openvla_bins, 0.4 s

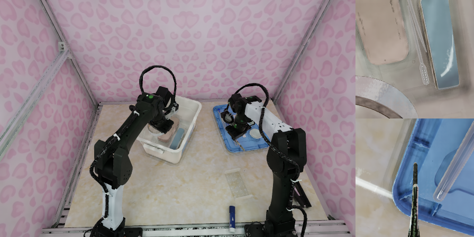R 281 95 931, 2 63 78, 86 -41 31, 10. L -63 54 878, 14 46 87, 80 47 -37, 8. Camera 885, -2 -63 -77

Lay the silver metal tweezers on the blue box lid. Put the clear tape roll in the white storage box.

157 112 159 129 153 159 0 135 132 173 125 132 129 0
